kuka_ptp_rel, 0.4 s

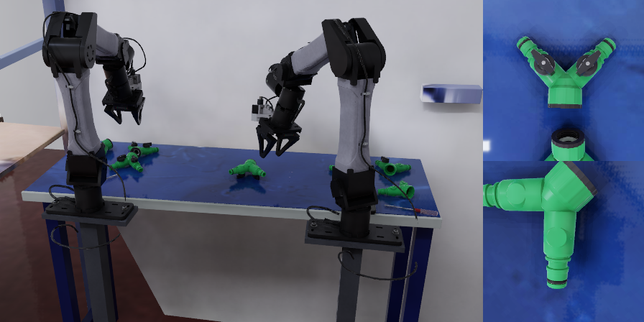R joints 33 95 66 -47 -11 -11, 265 -91 93, 8 30 -95, 72 -68 -16, 54. L joints 4 85 63 -45 2 4, 341 336 134, 39 1 -92, 0 -100 -1, 54. Camera -1010 -241 610, 91 16 -39, 18 -98 0

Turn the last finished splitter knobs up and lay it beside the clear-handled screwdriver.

R: PTP_REL {A1 1.71, A2 6.20, A3 -2.97, A4 9.16, A5 -0.16, A6 2.69}
R: GRIP(54.5)
